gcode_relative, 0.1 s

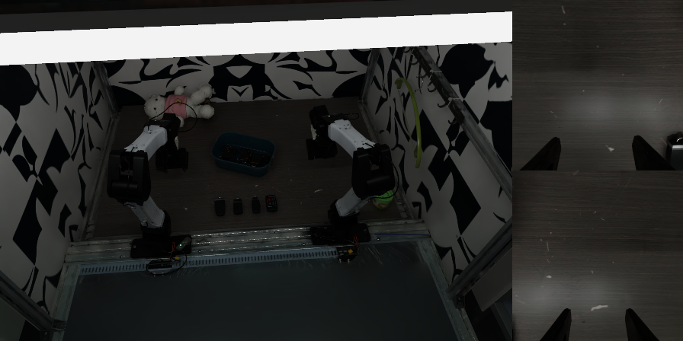R 260 -261 126, 33 -1 -95, 3 -100 3, 48. L 255 258 108, 19 0 -98, 0 -100 0, 65. Camera -668 36 1138, 65 -5 -75, -8 -100 0

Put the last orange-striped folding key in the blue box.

T1 G91 G1 X0.0 Y0.0 Z0.0 A0.0 B0.0 C-0.1 S48.7
T2 G91 G1 X0.0 Y0.0 Z0.0 A0.0 B0.0 C0.0 S65.0
